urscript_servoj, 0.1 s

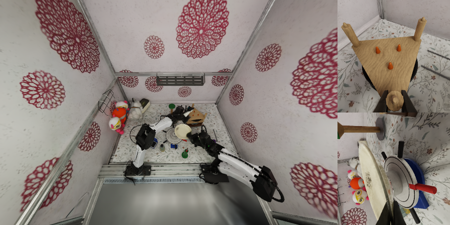R joints 39 49 24 -7 -2 90, 229 -114 141, 65 54 -53, -41 -35 -85, 4. L joints -42 119 95 -7 15 9, 406 -135 186, 43 -75 -50, -87 -49 0, 18. Camera -129 58 897, 64 0 -77, -1 -100 -1
servoj([0.6758, 0.8624, 0.4146, -0.1269, -0.0276, 1.5751]) # right
rq_move(244) # right
servoj([-0.7374, 2.0852, 1.6560, -0.1273, 0.2592, 0.1549]) # left
rq_move(205) # left

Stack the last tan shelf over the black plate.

rq_move(255) # right
servoj([-0.7381, 2.0932, 1.6682, -0.1442, 0.2575, 0.1542]) # left
rq_move(144) # left
